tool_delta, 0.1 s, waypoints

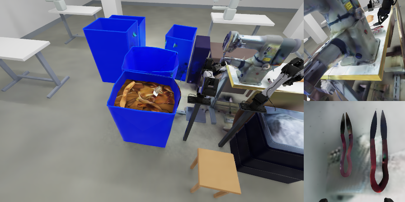R 1241 884 1025, 8 79 60, 98 5 -20, 59. L 628 724 1033, 96 13 25, 17 47 -87, 49. Camera 951, 0 74 67, 100 1 0

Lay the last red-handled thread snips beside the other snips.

R514507469497503497501 L500499500500500501501
